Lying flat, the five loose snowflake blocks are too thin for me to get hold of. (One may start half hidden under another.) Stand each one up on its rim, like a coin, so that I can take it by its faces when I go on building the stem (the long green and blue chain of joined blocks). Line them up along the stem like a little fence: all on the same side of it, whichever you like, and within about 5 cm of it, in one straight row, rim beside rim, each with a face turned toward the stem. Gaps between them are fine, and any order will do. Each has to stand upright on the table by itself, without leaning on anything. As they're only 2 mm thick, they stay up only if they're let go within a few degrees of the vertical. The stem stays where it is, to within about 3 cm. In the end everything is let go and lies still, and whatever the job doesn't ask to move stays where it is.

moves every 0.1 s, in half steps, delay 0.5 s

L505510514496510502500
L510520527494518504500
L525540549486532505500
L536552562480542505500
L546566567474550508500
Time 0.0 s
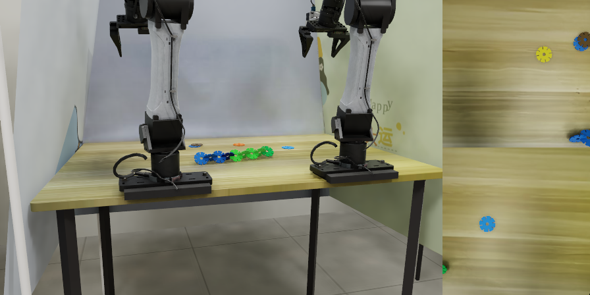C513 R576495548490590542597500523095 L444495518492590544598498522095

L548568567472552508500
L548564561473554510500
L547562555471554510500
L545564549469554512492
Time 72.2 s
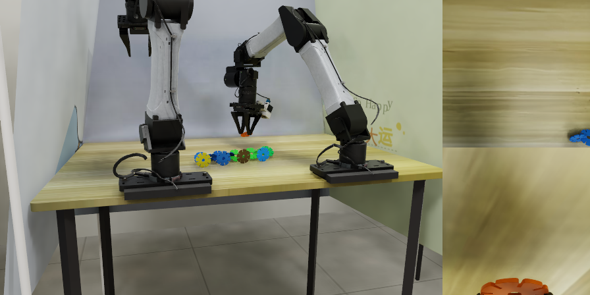C513 R521556556497600492566497425038 L444495518492590543598498521050

R528456470561462480500
R526456470563464482500
R526458466565466486500
R524460465566468490500
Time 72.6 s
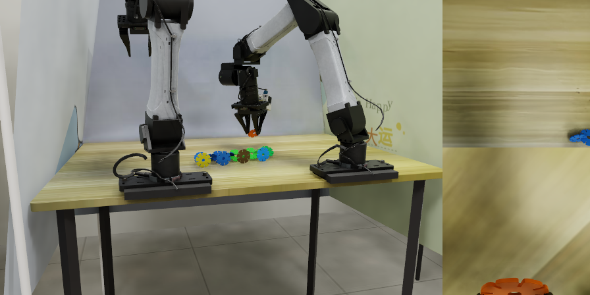C513 R527554545513598512581497441038 L444495518492590543598498521050

R524460465566470494500
R524460467566472498500
R524462467566472504500
R524464465567472508500
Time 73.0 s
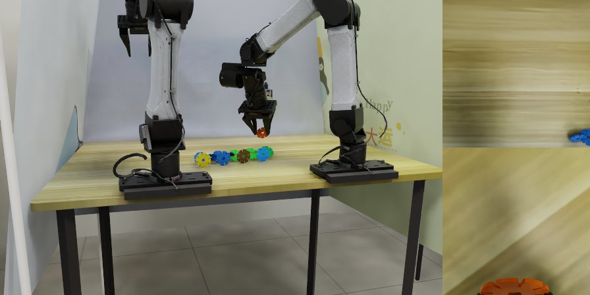C513 R533553534519591537591497460038 L444495518492590543598498521050

R518466467567472514500
R510468467565470520500
R482478471561462522500
R458488470558452525500
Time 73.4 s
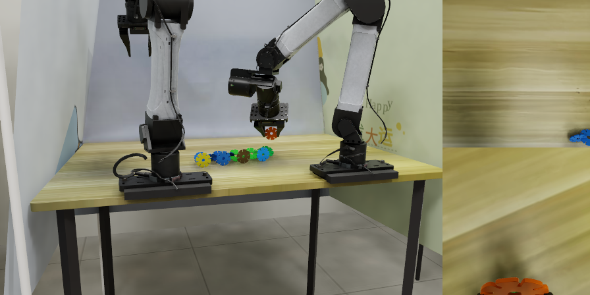C513 R538552523514577562598498480038 L444495518492590543598498521050

R458500494548464527500
R469508514538476528500
R488514527525492523500
R496516526519500519500
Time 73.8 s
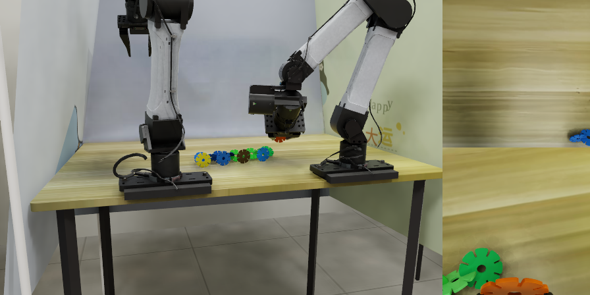C513 R542553513495556583600500506038 L444495518492590543598498521050

R497514518515502509500
R499514512510502503500
R494504506508500504500
R496500504506500504500
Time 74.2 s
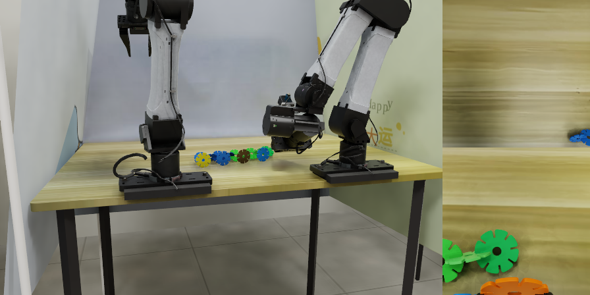C513 R542558512479543588597501523038 L444495518492590543598498521050

R498500502
R498502500498500502500
R496500498496500504500
R492496498496498506500
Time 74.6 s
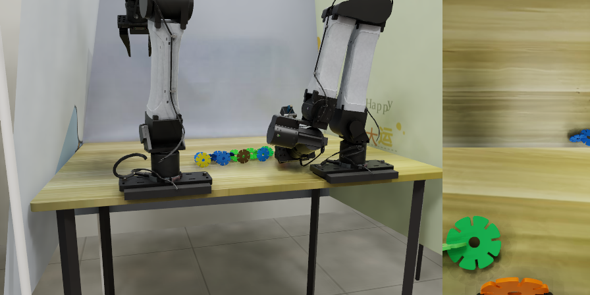C513 R544564514480540589597496524038 L444495518492590543598498521050

R492496498496498508500
R492496498496500508500
R494496498498500506500
R494496498498500506500
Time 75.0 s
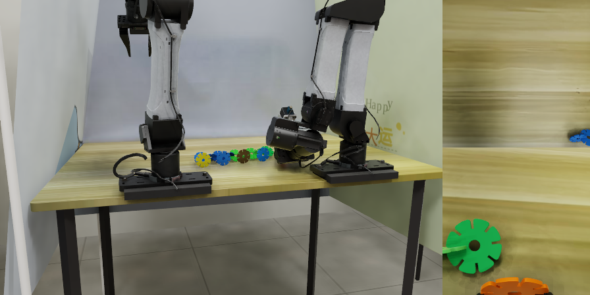C513 R544564515480538590597496523038 L444495518492590543598498521050

R494496498498500506500
R494496498498500506500
R494496498498500506500
R494496498498500506500
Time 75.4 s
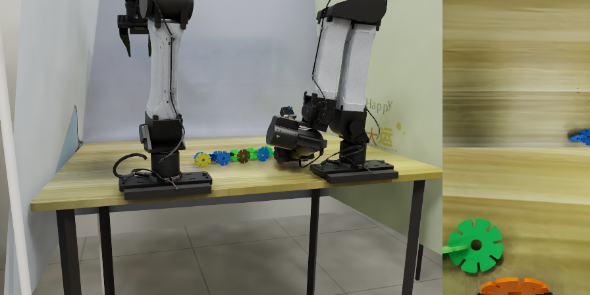C513 R544564515479538590597497524038 L444495518492590543598498521050

R494496498498500506500
R494496498498500506500
R494496500
R496496500
R498496500
hold
R498496502
R498496502
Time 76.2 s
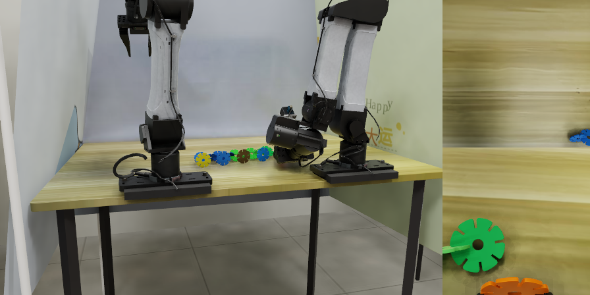C513 R543565514479539589597498524038 L444495518492590543598498521050

R498496502
hold
hold
hold
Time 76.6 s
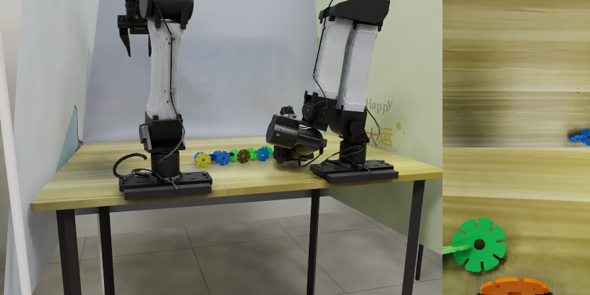C513 R543565514478540589597499524038 L444495518492590543598498521050

hold
R500496502502500502514
R498496502502502502513
R498494502504502502508
R500494504
R520488503508506496500
R540482504509510489500
R544472493507510488500
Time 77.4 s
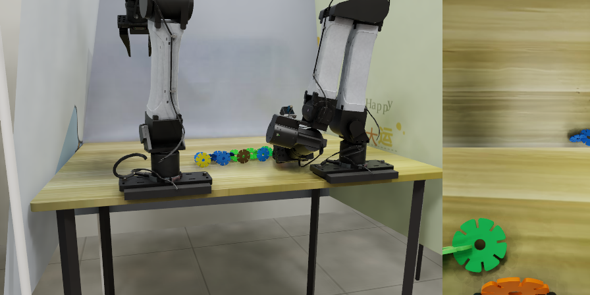C513 R543564514478540589597499524046 L444495518492590543598498521050

R541462486505506486500
R535448478501504478500
R539440476496502470500
R518428461482498465500
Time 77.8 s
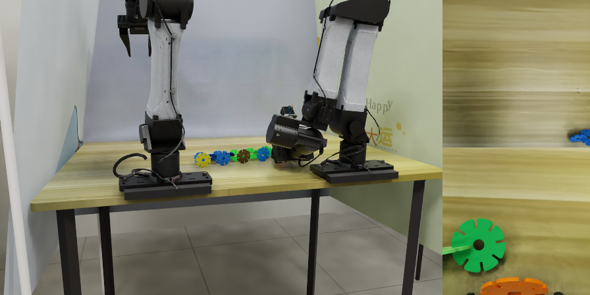C513 R544564514480540589597499523051 L444495518492590543598498521050

R499418450470494462500
R475404445458498468500
R463400446450500473500
R457410458455502477500
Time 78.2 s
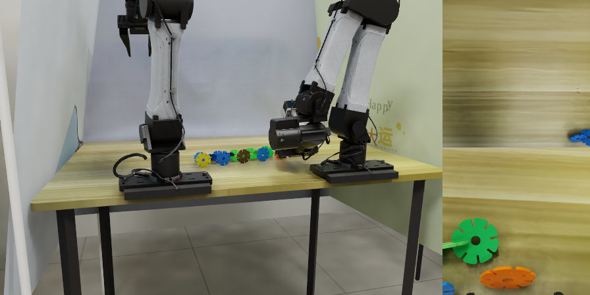C513 R545559511481542589597496522051 L444495518492590543598498521050

R456422471461502478500
R467448484473502482500
R475464489483500487500
R493488490489498489500
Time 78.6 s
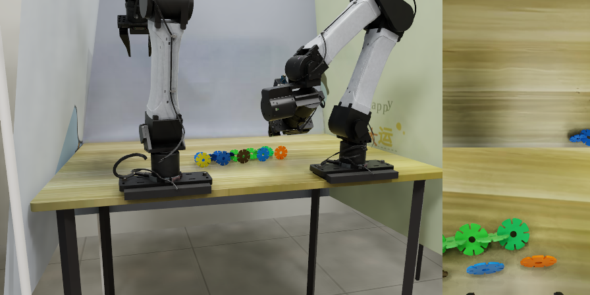C513 R538544502480558579597498526051 L444495518492590543598498521050

R503502490492498492500
R508506494494498492500
R506504496496500494500
R506502500
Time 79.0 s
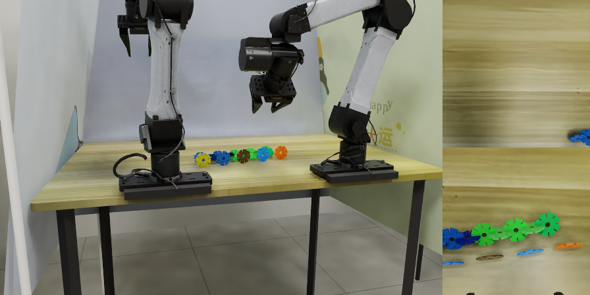C513 R527530497483573566597502523051 L444495518492590543598498521050

R506500502
R504500502
R504500502
R504498502
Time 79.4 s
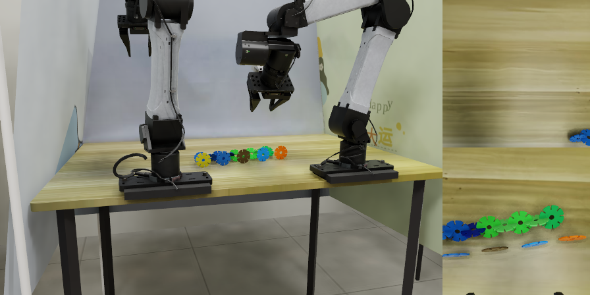C513 R526530495483576562597502524051 L444495518492590543598498521050

R504498502
R504498502
R504498502
R504498504
R504498502
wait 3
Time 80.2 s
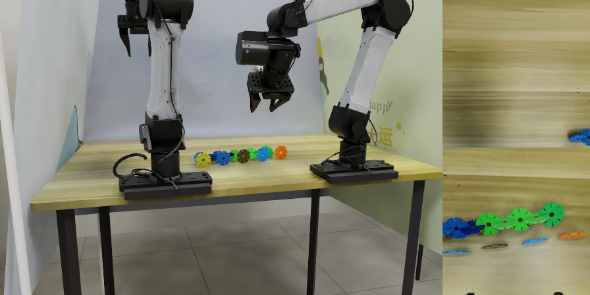C513 R526530495484577562597502524051 L444495518492590543598498521050

hold
hold
hold
hold
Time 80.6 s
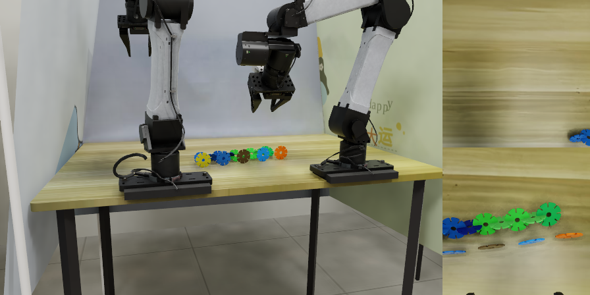C513 R527530495485577562597501523051 L444495518492590543598498521050

hold
hold
hold
hold
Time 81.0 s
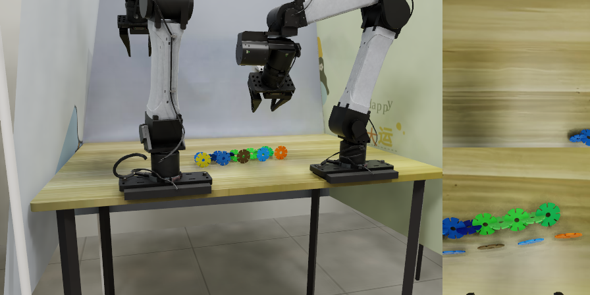C513 R527530495485577562597500523051 L444495518492590543598498521050

hold
hold
hold
hold
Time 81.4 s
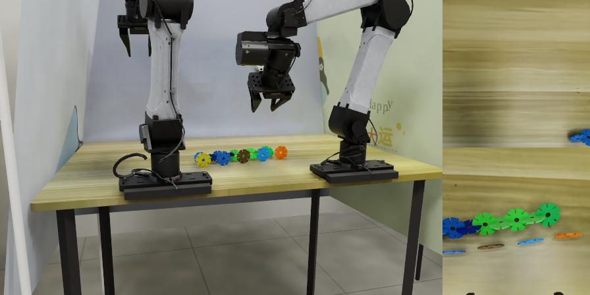C513 R527530495485577562597500523051 L444495518492590543598498521050

hold
hold
hold
hold
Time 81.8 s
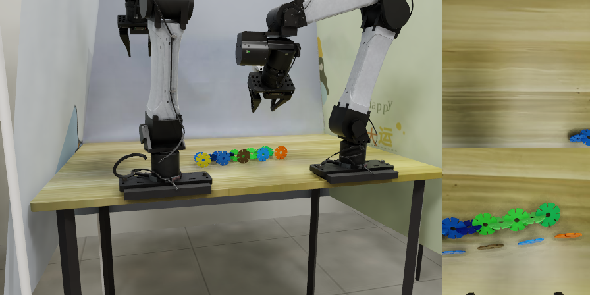C513 R527530495485577562597500523051 L444495518492590543598498521050

done
